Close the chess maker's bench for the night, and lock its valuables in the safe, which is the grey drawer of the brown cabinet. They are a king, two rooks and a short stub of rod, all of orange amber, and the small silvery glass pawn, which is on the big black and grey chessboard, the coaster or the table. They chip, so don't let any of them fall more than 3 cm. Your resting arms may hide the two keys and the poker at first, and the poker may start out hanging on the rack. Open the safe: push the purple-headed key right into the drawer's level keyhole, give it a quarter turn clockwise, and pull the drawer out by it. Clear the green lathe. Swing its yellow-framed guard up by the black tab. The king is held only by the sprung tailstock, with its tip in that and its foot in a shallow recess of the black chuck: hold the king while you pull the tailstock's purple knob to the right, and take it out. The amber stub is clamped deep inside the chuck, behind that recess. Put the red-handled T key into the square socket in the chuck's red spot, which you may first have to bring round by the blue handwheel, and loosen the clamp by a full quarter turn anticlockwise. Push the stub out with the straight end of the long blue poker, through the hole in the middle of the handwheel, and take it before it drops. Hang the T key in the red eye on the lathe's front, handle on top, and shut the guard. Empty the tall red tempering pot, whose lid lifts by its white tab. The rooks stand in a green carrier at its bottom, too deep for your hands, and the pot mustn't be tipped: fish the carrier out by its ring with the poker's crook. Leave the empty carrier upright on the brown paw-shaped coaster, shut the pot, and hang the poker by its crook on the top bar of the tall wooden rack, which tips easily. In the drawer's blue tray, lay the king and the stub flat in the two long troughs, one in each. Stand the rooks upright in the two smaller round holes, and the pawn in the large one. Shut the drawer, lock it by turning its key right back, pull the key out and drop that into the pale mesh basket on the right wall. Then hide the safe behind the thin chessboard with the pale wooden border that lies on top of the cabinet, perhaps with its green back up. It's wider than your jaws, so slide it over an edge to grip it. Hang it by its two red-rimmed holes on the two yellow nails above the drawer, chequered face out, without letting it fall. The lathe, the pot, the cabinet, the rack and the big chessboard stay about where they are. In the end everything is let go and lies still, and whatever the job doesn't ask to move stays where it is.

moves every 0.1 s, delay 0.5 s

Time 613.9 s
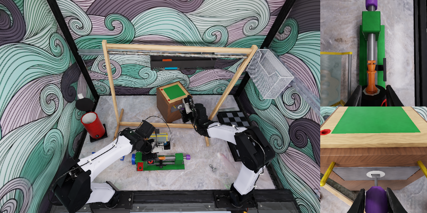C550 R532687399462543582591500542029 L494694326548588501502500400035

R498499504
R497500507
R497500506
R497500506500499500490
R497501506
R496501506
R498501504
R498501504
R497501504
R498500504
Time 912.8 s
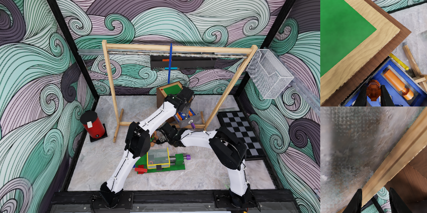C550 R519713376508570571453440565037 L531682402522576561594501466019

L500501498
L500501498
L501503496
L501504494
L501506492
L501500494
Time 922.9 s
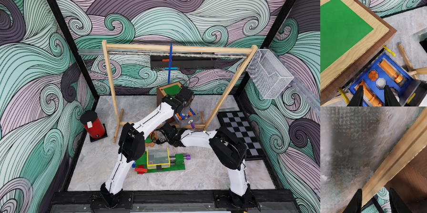C550 R519713376508570571453440565037 L529672395525573563594499465030

L493478462501515495500
L493481463502516496500
L492485464503517497500
L491487465504517498500
L488485467506518501500
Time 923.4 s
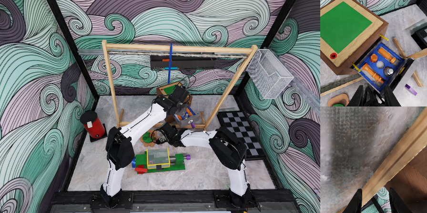C550 R519713376508570571453440565037 L522662382531574560590498456030

L486483470509519503500
L490487478508516504500
L487492482509517507500
L483497488510516509500
L486504492507513509500
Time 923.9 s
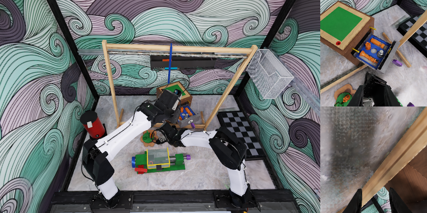C550 R519713376508570571453440565037 L515654368543570557581498442030

L486507500504511507500
L490511505501510505500
L489517507499509504500
L491516506499508503500
L495511504499508502500
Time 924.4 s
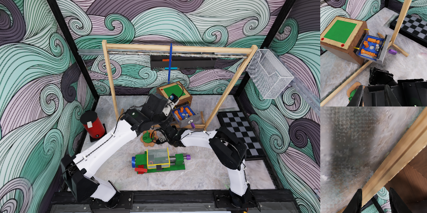C550 R519713376508570571453440565037 L508647359549565558569511429030

L498506503500507500500
L499505503499507500500
L498507503499506500500
L497508504499506500500
L498508503498505500500
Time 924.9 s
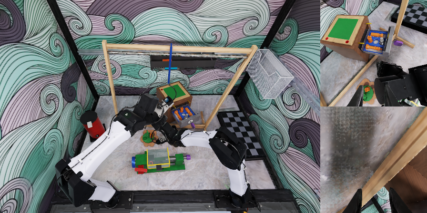C550 R519713376508570571453440565037 L501650360549566557562519424030

L501506502498504500500
L504504501498503499500
L504504501498503499500
L504504501498502499500
L504504501498502499500
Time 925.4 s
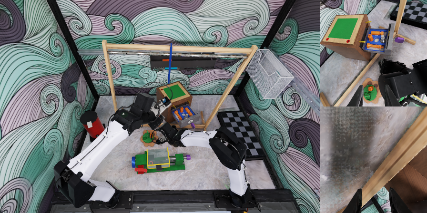C550 R519713376508570571453440565037 L498651361550567555558521422030

L503504501
L503504502
L502504503
L502504503
L501503502
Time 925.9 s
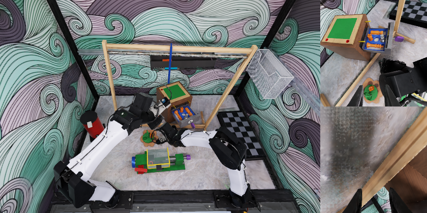C550 R519713376508570571453440565037 L498651361551567554557521420030

hold
hold
L490507508498502499500
L480516516496503499500
L473525521494505499500
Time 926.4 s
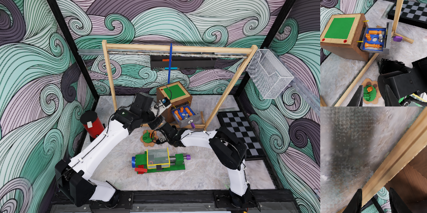C550 R519713376508570571453440565037 L499653361552567552556519419030

L485522512495506500500
L486521507495508498500
L483518506496508495500
L474521511495507494500
L482518507496506495500
